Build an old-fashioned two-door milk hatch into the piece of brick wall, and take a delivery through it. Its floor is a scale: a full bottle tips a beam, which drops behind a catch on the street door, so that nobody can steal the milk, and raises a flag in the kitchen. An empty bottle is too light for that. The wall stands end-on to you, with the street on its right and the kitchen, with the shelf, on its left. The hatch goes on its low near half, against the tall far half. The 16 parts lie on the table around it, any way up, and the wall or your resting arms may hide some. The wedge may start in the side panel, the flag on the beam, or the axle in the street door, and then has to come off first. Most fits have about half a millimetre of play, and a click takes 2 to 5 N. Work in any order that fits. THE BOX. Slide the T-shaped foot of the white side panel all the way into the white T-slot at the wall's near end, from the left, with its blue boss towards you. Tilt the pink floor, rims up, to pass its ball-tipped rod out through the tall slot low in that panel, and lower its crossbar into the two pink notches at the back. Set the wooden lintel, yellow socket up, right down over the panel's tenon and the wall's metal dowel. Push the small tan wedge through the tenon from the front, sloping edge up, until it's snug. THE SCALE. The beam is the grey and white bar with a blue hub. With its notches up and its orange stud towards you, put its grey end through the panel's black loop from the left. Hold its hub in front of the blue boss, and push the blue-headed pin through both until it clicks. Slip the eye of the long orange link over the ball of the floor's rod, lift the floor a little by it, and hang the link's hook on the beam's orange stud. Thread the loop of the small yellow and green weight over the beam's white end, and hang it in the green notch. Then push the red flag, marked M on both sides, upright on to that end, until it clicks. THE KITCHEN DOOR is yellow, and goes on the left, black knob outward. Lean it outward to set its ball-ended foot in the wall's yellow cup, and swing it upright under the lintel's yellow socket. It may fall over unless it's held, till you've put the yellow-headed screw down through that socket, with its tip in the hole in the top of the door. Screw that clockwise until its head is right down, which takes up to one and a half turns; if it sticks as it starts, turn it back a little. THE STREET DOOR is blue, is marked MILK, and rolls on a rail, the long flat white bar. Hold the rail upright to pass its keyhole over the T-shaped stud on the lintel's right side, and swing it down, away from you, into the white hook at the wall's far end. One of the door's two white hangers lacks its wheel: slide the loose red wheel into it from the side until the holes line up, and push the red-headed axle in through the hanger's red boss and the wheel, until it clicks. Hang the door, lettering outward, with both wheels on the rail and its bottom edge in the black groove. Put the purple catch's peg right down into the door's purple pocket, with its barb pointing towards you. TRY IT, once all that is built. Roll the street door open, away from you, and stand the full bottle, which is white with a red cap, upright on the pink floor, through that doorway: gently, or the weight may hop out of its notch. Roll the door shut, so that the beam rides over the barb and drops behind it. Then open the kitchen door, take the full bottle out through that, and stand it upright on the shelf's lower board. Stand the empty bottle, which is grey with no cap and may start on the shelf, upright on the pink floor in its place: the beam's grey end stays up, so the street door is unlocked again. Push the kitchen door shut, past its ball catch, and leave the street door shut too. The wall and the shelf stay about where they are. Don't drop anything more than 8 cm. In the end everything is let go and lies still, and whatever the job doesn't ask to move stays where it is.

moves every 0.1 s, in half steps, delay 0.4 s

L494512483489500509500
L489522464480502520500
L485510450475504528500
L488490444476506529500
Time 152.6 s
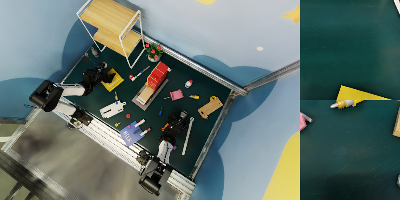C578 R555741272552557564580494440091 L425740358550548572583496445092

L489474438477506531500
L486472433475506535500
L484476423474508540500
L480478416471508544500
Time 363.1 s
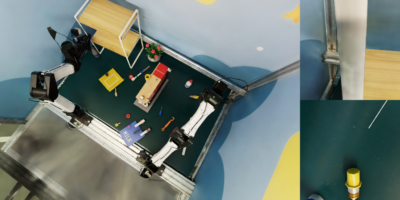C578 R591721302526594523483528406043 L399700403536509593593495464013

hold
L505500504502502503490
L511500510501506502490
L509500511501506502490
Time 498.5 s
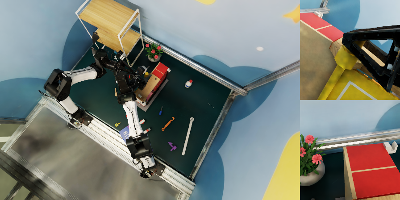C578 R497695333567529568571500430041 L473701337594503467473452417030

hold
hold
hold
hold
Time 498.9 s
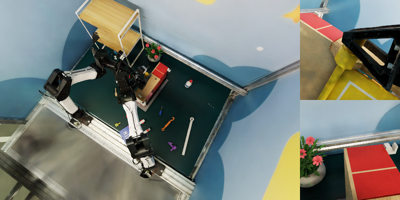C578 R497695333567528568571501430041 L473701337594503467473452417030

R496492505500490500500
R492488510503478501500
R489484512503466501500
R486468511507458503500
R483448511513450506500
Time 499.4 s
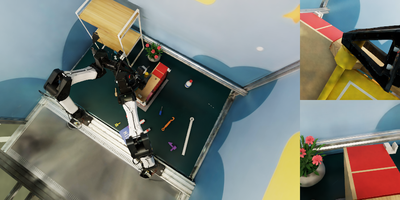C578 R497695333567528568571500430041 L473701337594503467473452417030

R482446513513444506500
R481450512512440504500
R477454512512436504500
R475456509511436502500
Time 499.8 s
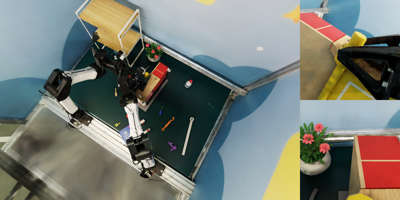C578 R495700333558530575580496440041 L473701337594503467473452417030

R473456505511434502500
R472454504512434504500
R472454501512434504500
R470456498511434502500
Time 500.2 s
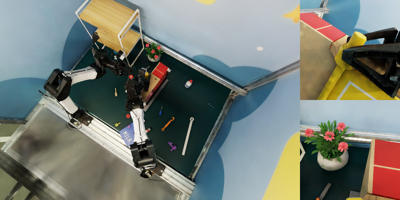C578 R495700333538532587592497461041 L473701337594503467473452417030

R469456496511432502500
R469458492511432502500
R469458489511432502500
R470460486511432502500
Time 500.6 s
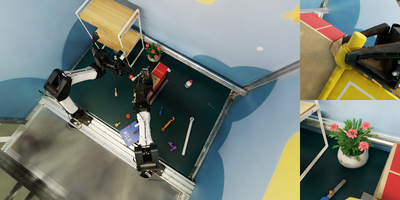C578 R495700333513533594599498486041 L473701337594503467473452417030

R469462484509432504500
R469464484508432502500
R470466486507432503500
R474474488506434501500
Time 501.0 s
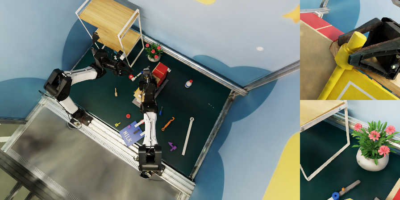C578 R495700333488533594599500513041 L473701337594503467473452417030

R475488487502434503500
R479494485499438503500
R481494486498440504500
R486488485499448506500
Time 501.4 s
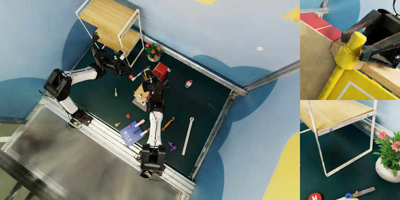C578 R494697331463530588592500538041 L473700337594503467473452417030

R489486486500454504500
R490490485499462506500
R492492488499468506500
R495492492499472506500
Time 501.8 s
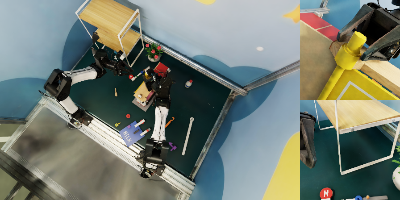C578 R494697332443530577580499560041 L473700337594503467473452417030

R498490494500476504500
R497488492499482506500
R498488489499486506500
R497488488499488506500
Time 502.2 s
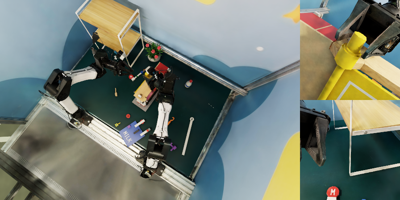C578 R494697332434530569572499570041 L473700337594503467473452417030

R498488489500490507500
R497486492500490507500
R498486494500492507500
R500488496499494506500
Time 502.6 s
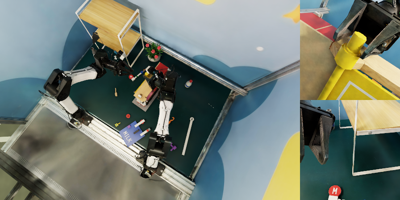C578 R494697332430531564567498574041 L473700337594503467473452417030

R500492496499496506500
R498498497
hold
hold
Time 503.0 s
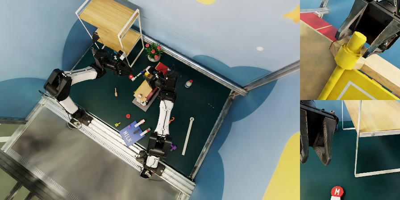C578 R494697332428530563566499576041 L473700337594503467473452417030

hold
hold
hold
R501502502500500500495
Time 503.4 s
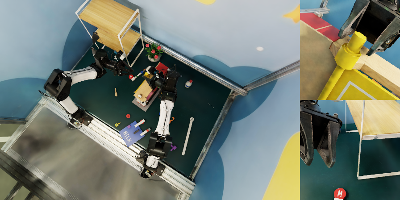C578 R493695331426528561564500577041 L473700337594503467473452417030

R501502502500500500495
R501502502500500500495
R500500500502500499495
R500498500502500499495
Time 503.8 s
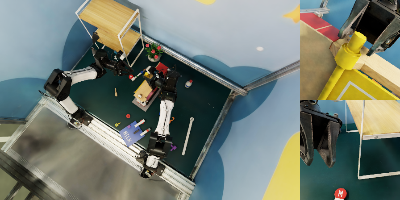C578 R493695331426528561564501577041 L473700337594503467473452417030

R500496500502500499495
R500498500502500499495
R500498500502500499495
R500498500502500499495
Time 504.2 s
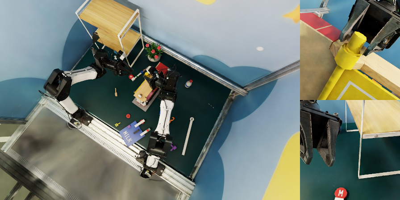C578 R493696331426528561564501577033 L473700337594503467473452417030

R500498500502500499495
R500498500502500499495
R500498500502500499495
R500498500500500500495
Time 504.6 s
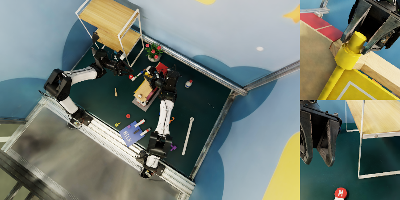C578 R493696331426528561564501577027 L473700337594503467473452417030

R500498500500500500495
R500498500500500500495
R500498500500500500508
hold
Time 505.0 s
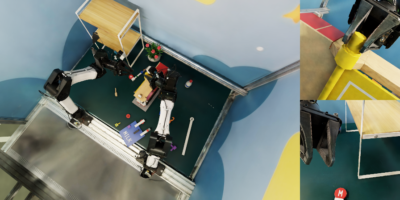C578 R493696331426528561564501577022 L473700337594503467473452417030

hold
hold
hold
R502496503502506499500
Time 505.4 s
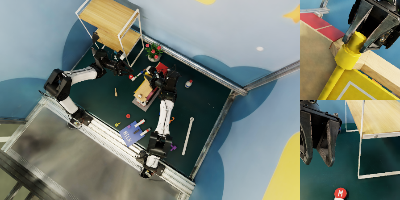C578 R493696331426528561564501577021 L473700337594503467473452417030

R501492509502514499500
R504494510502518499500
R504492510503522498500
R511492510503530498500
R512490511503536498500
R515490512503540498500
R515490512502544499500
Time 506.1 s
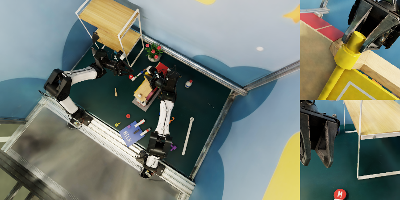C578 R494696332427527562565502576021 L473700337594503467473452417030

R516490511502546499500
R518492510502548499500
R518492510502548499500
R520494509502548499500
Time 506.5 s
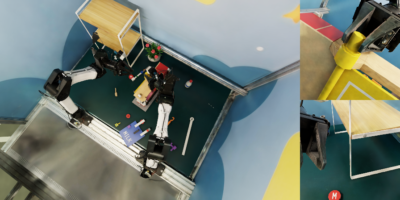C578 R494696332434527570573501569021 L473700337594503467473452417030

R519494507502548499500
R520494506503548501500
R522494505501550502500
R522494505501550502500
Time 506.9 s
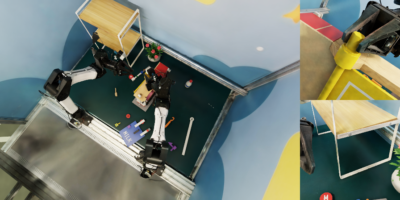C578 R494696332447528580583501555021 L473700337594503467473452417030

R500500500500500500500
R500500500500500500500
hold
R494500502
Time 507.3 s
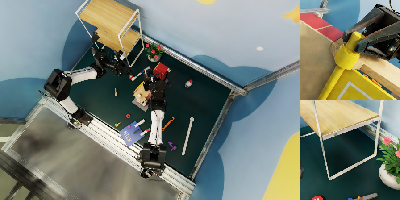C578 R494696332463529588592500539022 L473700337594503467473452417030

R497500502
R497500502500500500509
hold
R497500502500500500520
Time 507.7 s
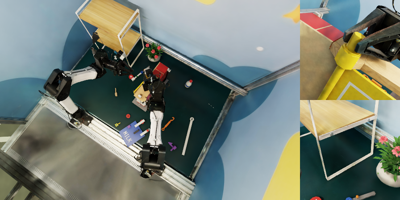C578 R494696332465529589593500537022 L473700337594503467473452417030

R498500501500500500520
R501500502500500500512
hold
hold
hold
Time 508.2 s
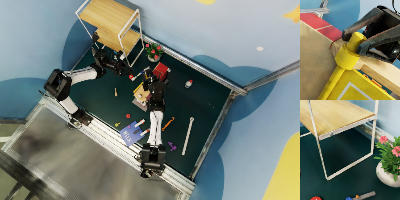C578 R494696332465529589593500537035 L473700337594503467473452417030

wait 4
R509488480 L498502485515498493493
R519476459 L495506470531498485493
R524462440 L488516451544494479488
R528448425 L483524435553494476491
R516456440 L481526425559492474489
R503476460 L482524426561490473493
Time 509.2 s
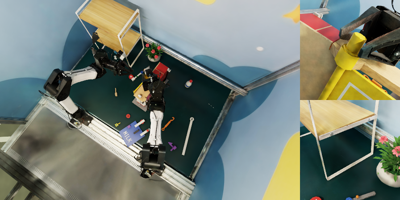C578 R494696332464529589593500537041 L473700337595503468472454416025

R497502476 L487514449548490479500
R498516482 L494514457539492483491
R499512484 L498516463532492487492
R500504486 L497524457525492491500
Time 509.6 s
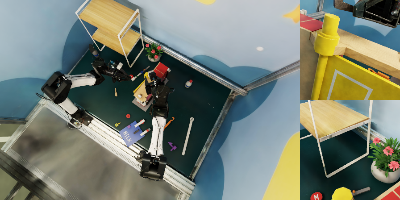C578 R498689325465527590593500536041 L470705326595501468470474408011

R501490490 L497524462520494494500
R501484494 L504516473514494496500
R501488497 L513508483510496496500
L515508486505496497500
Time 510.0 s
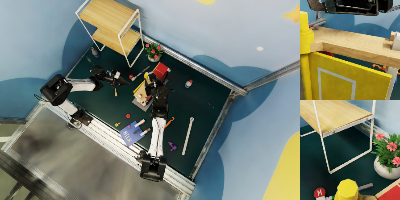C578 R498691324464530588593501537041 L469708319595500470470493405000

L516510488502498499500
L515514490
L518518491
L519520493498498504500
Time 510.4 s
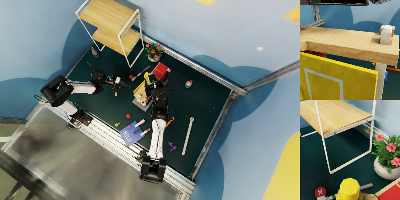C578 R498690322464529589593500537041 L470709314596500471471500404000

L517520496496498505500
L510520501496498505500
L507522503496498505500
L506526501497498507500
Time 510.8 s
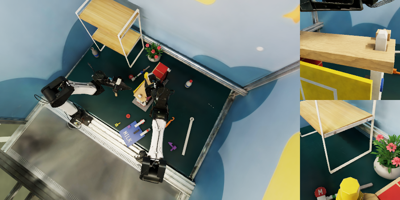C578 R498690322464529589593500537041 L472708312595499470470501405000

L506524501497498507500
L506524501497498507500
L506522501496498505500
L503518501
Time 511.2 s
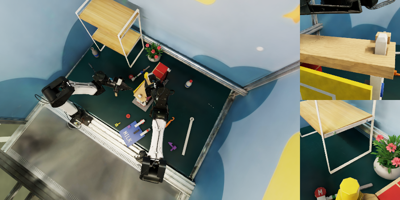C578 R498690322464529589593500537041 L473708312595498470470502405000

L500508500
L500500500
hold
hold
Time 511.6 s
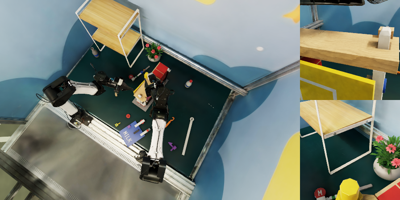C578 R498689322464528589593500537041 L473710312596500470470501404000

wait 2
L501498494
L505498490
L510498489
L514498491
L510498496
L507498500
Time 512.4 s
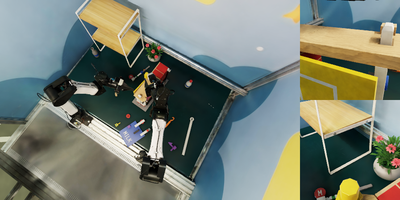C578 R498689322464528589593500537041 L474711312596500471471499404000

L505498504
L503498505
L503498505
L503498505
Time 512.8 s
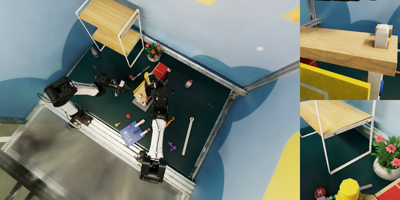C578 R498689322464528589593500537041 L475711310595500470470499405000

L502498503
hold
hold
hold
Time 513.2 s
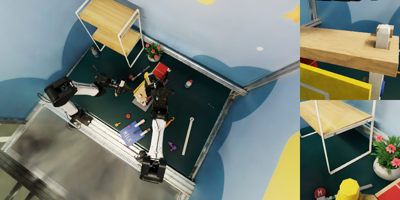C578 R498689322464528589593500537041 L475711310596500471471499404000

L506500501
L513500501
L511500502
L513500499
L512500497
L517500496
L517502496
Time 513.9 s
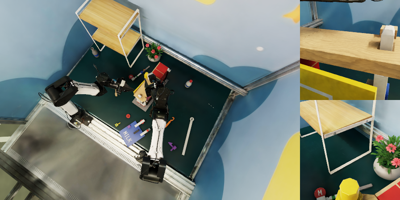C578 R498690322464529589593500537041 L477711311596500471471500404000

L518502495
L518504495
L512504497
L506506498
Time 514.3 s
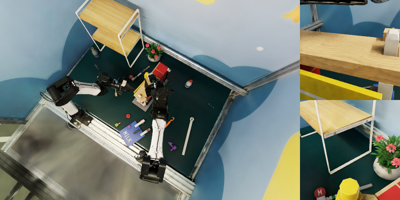C578 R498690322464529589593500537041 L479710310596500471471501404000

L502508499
L502508499
L502508496
L502508496
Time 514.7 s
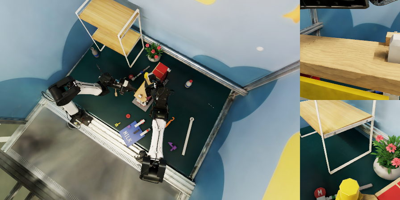C578 R498690322464529589593500537041 L481710310596499471471502404000

L501506497
L501504497
L501504497
hold
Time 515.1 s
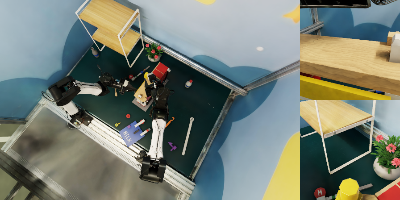C578 R498690322464529589593500537041 L481710310596499471471501404000

hold
hold
L478500502500502500500
L458500508500504500500
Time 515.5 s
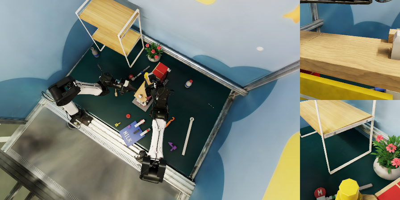C578 R498690322464529589593500537041 L481711310596500471471500404000

L455500507
L449496509
L450484511
L450478508506502494500
L457478506506500494500
L463478505506500494500
L465480505506500494500
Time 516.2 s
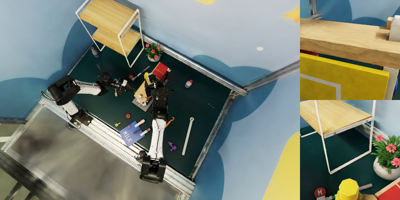C578 R498690322464529589593500537041 L477714311595502470470497405000

L467482507506498494500
L465482508506498494500
L467482507506498494500
L468478506507498493500
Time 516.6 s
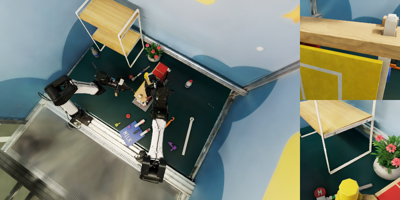C578 R498690322464529589593500537041 L473713313595502470470496405000

L474478504507498493500
L479478501507500493500
L483480499507500493500
L484480501507500493500
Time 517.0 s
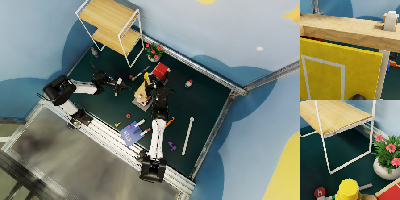C578 R498690322464529589593500537041 L470714314596503471471496404000

L484480501507498493500
L484480501507498493500
L487482501506498494500
L493488500504500495500
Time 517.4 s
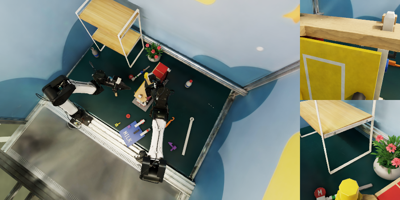C578 R498690322464529589593500537041 L469713314596502471471496404000

L497496499
hold
hold
hold
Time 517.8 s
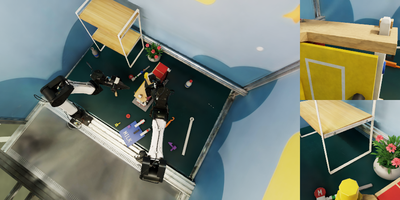C578 R498690322464529589593500537041 L468711314596501472472498404000

hold
hold
hold
hold
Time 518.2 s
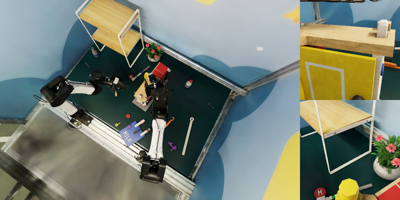C578 R498690322464529589593500537041 L467710314596500471471500404000

R496492493499518506500 L503524512494490516514
R491482486496534509500 L507544522488482529506
R476468470500548514500 L507552533485472540505
R453438456507552519500 L507550541488466545500
R446432444513556520500 L507542545491464546505
R452444443514558522500 L509536548493466545500
R475464457510550520500 L508530535495472537500
R479480459510550520500 L508530531494474535500
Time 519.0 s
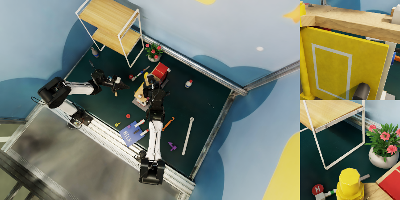C578 R495692320476532592597504524041 L467716317597510479479492403004

R475488457510550520500 L505528527495476534500
R472488452512546519500 L507516529498478530500
R461486446513544520500 L508510531498476530506
R468484447514548522500 L506510532499474532506
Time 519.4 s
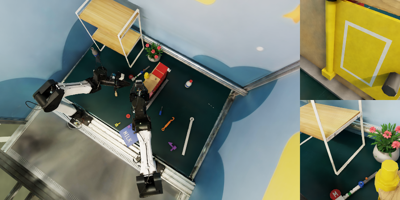C578 R483687312492529595599510505041 L467720323596528494498485401008

R476484451513544520500 L505508527498476530500
R474496448510544520500 L505510527498476530505
R473508446506546517500 L504512528496474531500
R467516448504542514500 L503512527495476529500
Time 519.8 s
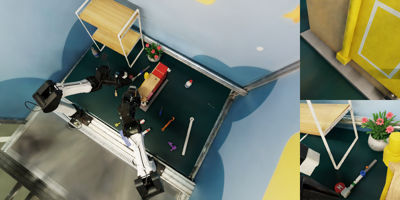C578 R475691307506529595598515489041 L467724327592540502510483402010

R459518450503540512496 L503518527492474531500
R460508452504540514500 L501528528489472535500
R465498456506536513500 L501532523489474535500
R464498454508534512500 L500538526489472538507
